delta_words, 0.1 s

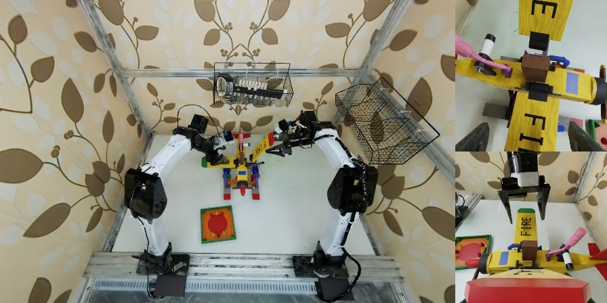R 154 589 524, -96 29 4, 3 -4 100, 62. L -26 651 522, 68 72 16, 19 4 -98, 75. Camera 871, -2 77 64, 100 2 0

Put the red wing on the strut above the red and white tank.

R left 3 up 4 near 4 tipnear 2 ccw 1 tipleft 3 close 41 L right 4 down 1 near 12 tipnear 3 cw 2 tipright 1 close 1
